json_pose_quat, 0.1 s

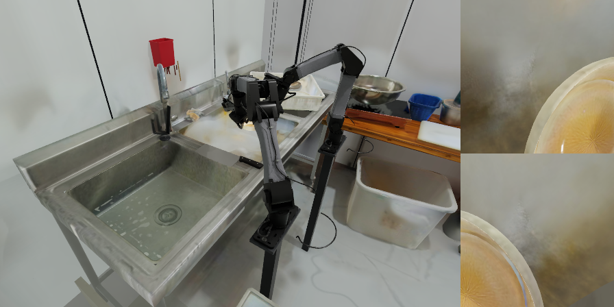R 311 -171 168, 34 13 -93, -71 -62 -34, 5. L 376 -64 174, 10 -38 -92, -17 -92 36, 40. Camera -193 848 707, 48 -68 -55, -82 -58 0
{"right": {"position": [0.311, -0.171, 0.168], "rotation": [0.133, -0.890, 0.418, -0.127], "gripper": 0.005}, "left": {"position": [0.376, -0.064, 0.174], "rotation": [0.190, 0.977, -0.072, 0.068], "gripper": 0.040}}

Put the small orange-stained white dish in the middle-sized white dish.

{"right": {"position": [0.313, -0.171, 0.172], "rotation": [0.137, -0.888, 0.419, -0.131], "gripper": 0.000}, "left": {"position": [0.363, -0.035, 0.217], "rotation": [0.181, 0.979, -0.068, 0.064]}}
